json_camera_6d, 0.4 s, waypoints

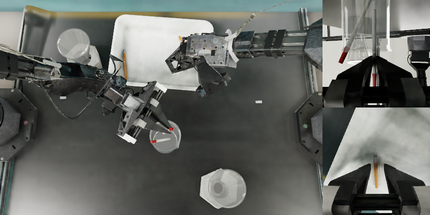R 88 -151 864, 6 -7 100, -87 49 9, 20. L 13 53 712, 75 55 36, 50 -84 23, 4. Camera 813, -1 -26 -96
{"right": {"position": [0.088, -0.151, 0.864], "rotation": [0.498, 0.867, 0.032, -0.865, 0.494, 0.085], "gripper": 0.020}, "left": {"position": [0.013, 0.053, 0.712], "rotation": [-0.425, -0.009, 0.905, 0.501, -0.836, 0.226], "gripper": 0.004}}

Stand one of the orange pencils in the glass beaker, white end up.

{"right": {"position": [0.097, -0.149, 0.873], "rotation": [0.497, 0.868, 0.007, -0.863, 0.494, 0.106], "gripper": 0.000}, "left": {"position": [0.012, 0.053, 0.718], "rotation": [-0.432, -0.012, 0.902, 0.499, -0.836, 0.228], "gripper": 0.019}}
